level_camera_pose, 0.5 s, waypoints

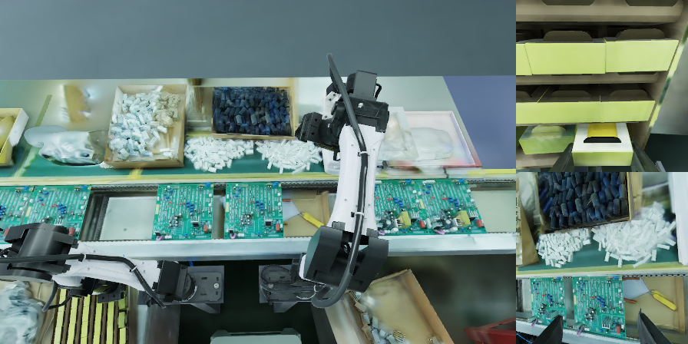R 135 611 437, -32 83 46, 92 38 -5, 59. L -429 1032 139, -1 100 4, -17 -5 99, 43. Camera 872, 1 88 48, 100 -1 0
R534653359468583546592538495059 L393758285499600504483495599043

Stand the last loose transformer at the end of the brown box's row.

R534653359468583546592538495060 L393761284500600501483499599058
